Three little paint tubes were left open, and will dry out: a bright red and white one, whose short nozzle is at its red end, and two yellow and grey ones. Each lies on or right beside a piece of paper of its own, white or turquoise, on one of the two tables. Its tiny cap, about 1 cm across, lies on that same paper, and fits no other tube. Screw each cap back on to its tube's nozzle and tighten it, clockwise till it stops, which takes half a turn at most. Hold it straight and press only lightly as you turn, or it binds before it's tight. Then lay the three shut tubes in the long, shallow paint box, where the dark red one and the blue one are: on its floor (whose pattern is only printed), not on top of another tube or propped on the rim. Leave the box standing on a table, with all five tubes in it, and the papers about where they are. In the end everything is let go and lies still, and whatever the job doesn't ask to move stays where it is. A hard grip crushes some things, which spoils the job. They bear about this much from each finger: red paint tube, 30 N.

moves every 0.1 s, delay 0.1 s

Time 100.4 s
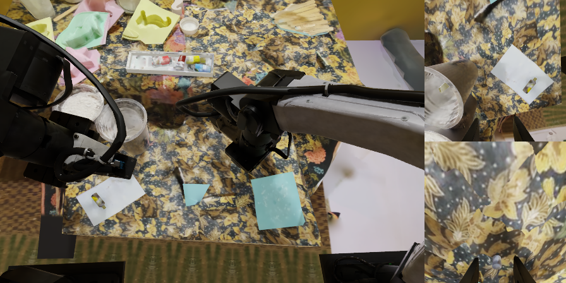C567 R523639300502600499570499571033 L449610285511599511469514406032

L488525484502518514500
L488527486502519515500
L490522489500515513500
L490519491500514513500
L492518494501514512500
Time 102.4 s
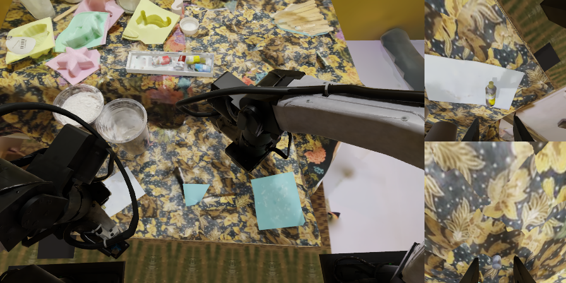C567 R523639300502600499570499571033 L440628274483597516433500426032

R500500500500500500495 L500509504499504501500
R500499501500499500495 L499515506499503501500
R499499501500499500492 L497518504498503501500
R499499502500499500493 L496517501497502501500
R498499502501500500495 L496514501497501501500
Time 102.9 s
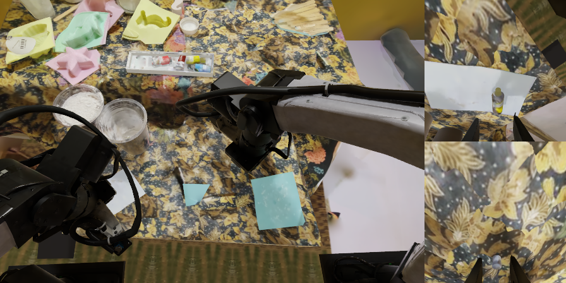C567 R523639300502600499570499571023 L441633277483597518429501430032

R498499502 L497512501
R498499502 L497511501
R498499502 L497509500498500500500
R498499502 L497509498498500500495
L498510498498500500495
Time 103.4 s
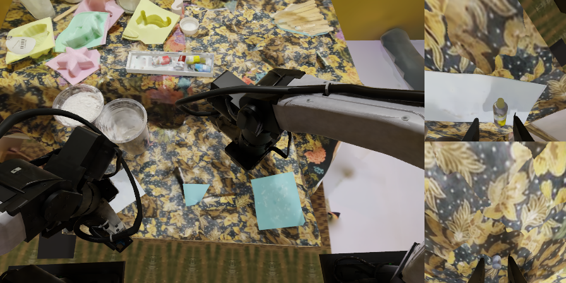C567 R523639300501600500570499571022 L441636278483597518428500431030

L498509498498499500495
R500501499499499500495 L497507498498499501493
R500501499499499500495 L497504498498499500495
R500501499499499500492 L498503498
R501501500500499500493 L498503498
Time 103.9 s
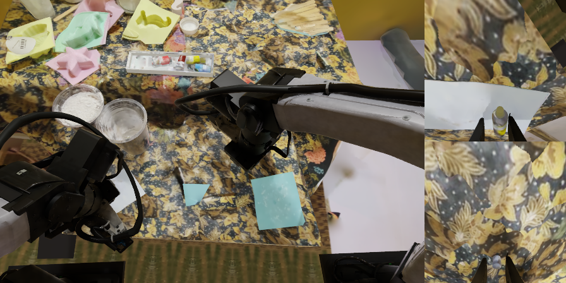C567 R522639300501600500570499571014 L440638278483597518428499431022

R501501500500499500494 L498502498
R501501500500500500495 L498502499
R501501499500500500495
R501501499500500500495
R501501499499500500495
